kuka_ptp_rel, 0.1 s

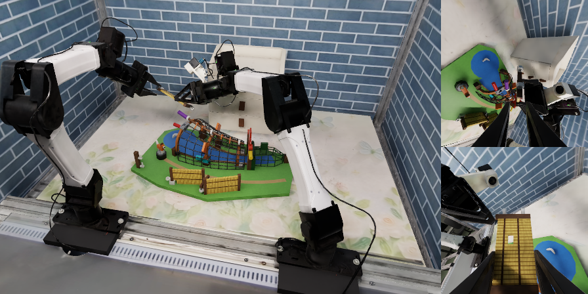R joints 36 134 116 -19 -59 2, 393 151 204, -16 94 -31, 83 -4 -55, 59. L joints 0 77 68 -39 31 -62, 360 227 249, 58 -50 -64, 50 -40 77, 27. Camera -467 -153 704, 77 15 -62, 20 -98 0

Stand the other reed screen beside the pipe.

R: GRIP(18.0)
L: PTP_REL {A1 -0.36, A2 0.35, A3 -0.19, A4 0.75, A5 -0.33, A6 -0.40}
L: GRIP(25.8)
